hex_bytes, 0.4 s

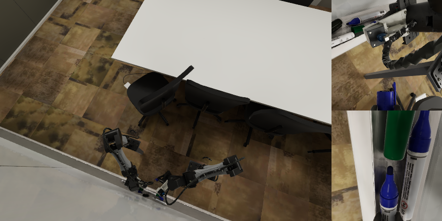R -248 1287 -92, -16 90 -41, -29 -44 -85, 13. L -39 1159 -54, -78 63 2, -43 -56 71, 17. Camera 1305, 0 94 35, 100 0 0

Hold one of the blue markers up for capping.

88D864568667A095CBFFF800800800800800800FFF
